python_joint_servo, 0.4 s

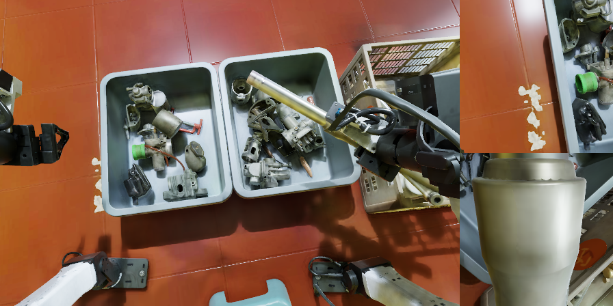R joints 13 78 94 -84 4 -48, 270 -256 272, 38 3 -92, 81 -49 32, 33. L joints 13 74 95 -83 7 12, 268 352 296, 48 -1 -88, -1 -100 1, 91. Camera 102 -10 784, 27 2 -96, 2 -100 -1
right.servo_j([0.231, 1.363, 1.642, -1.466, 0.062, -0.834])
right.gripper.move(0.033)
left.servo_j([0.225, 1.296, 1.653, -1.443, 0.122, 0.207])
left.gripper.move(0.091)

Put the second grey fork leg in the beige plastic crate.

right.servo_j([0.012, 1.505, 1.799, -1.432, -0.084, -0.959])
right.gripper.move(0.000)
